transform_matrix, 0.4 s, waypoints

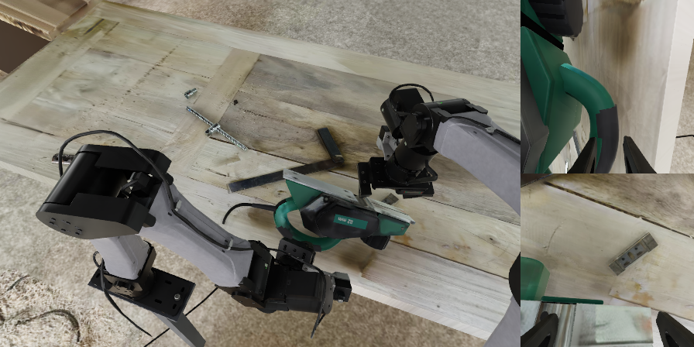R 326 -114 107, 11 5 -99, 32 -95 -2, 92. L 171 6 41, 76 -22 -61, -62 -1 -78, 27. Camera -118 -1 705, 55 20 -81, 34 -94 0
right matrix: 0.941 0.321 0.106 0.326 0.317 -0.947 0.052 -0.114 0.117 -0.015 -0.993 0.107; gripper: 0.092
left matrix: -0.161 -0.625 0.764 0.171 -0.976 -0.014 -0.217 0.006 0.146 -0.781 -0.607 0.041; gripper: 0.027

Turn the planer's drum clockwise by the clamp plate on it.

right matrix: 0.940 0.333 0.074 0.314 0.332 -0.943 0.017 -0.125 0.076 0.008 -0.997 0.100
left matrix: -0.154 -0.632 0.760 0.171 -0.980 0.002 -0.198 0.012 0.124 -0.775 -0.620 0.034; gripper: 0.026
